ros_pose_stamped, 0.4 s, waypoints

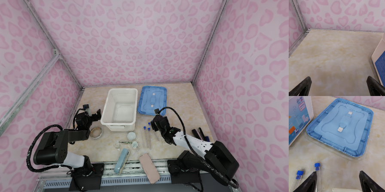R 284 -165 105, 79 14 -60, 25 -96 11, 72. L 385 326 106, 94 3 -34, 5 -100 5, 95. Camera -136 -77 896, 63 0 -77, -4 -100 -3
right_pose: {position: {x: 0.2838, y: -0.1648, z: 0.1050}, orientation: {x: -0.884, y: -0.140, z: -0.447, w: 0.006}}
right_gripper: {position: 0.0725}
left_pose: {position: {x: 0.3852, y: 0.3262, z: 0.1062}, orientation: {x: 0.817, y: 0.032, z: 0.575, w: 0.006}}
left_gripper: {position: 0.0950}

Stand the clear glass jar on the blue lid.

right_pose: {position: {x: 0.1894, y: -0.0346, z: 0.1158}, orientation: {x: -0.891, y: -0.305, z: -0.330, w: 0.070}}
right_gripper: {position: 0.0721}
